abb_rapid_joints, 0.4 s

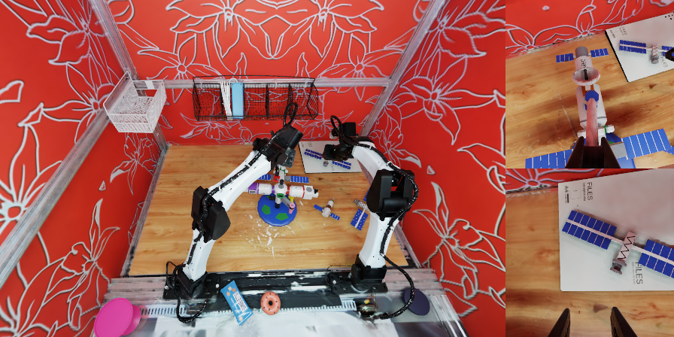R joints 0 118 102 -41 -6 5, 525 -292 140, 54 10 -83, -3 -99 -14, 38. L joints -45 119 125 -55 -19 -20, 413 -40 263, 67 -21 -71, -31 -95 -1, 16. Camera -148 96 863, 64 -2 -77, -3 -100 1
T_ROB_R: MoveAbsJ [-0.2,118.1,101.8,-41.1,-6.2,4.6], vmax, fine, tool0;
T_ROB_R: g_MoveTo 37.5;
T_ROB_L: MoveAbsJ [-45.0,118.7,124.7,-55.2,-18.9,-20.0], vmax, fine, tool0;
T_ROB_L: g_MoveTo 15.6;

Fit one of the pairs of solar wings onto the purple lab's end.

T_ROB_R: MoveAbsJ [1.1,130.1,115.4,-47.4,6.6,18.9], vmax, fine, tool0;
T_ROB_R: g_MoveTo 38.2;
T_ROB_L: MoveAbsJ [-44.9,118.3,124.0,-55.3,-18.6,-20.1], vmax, fine, tool0;
T_ROB_L: g_MoveTo 0.0;
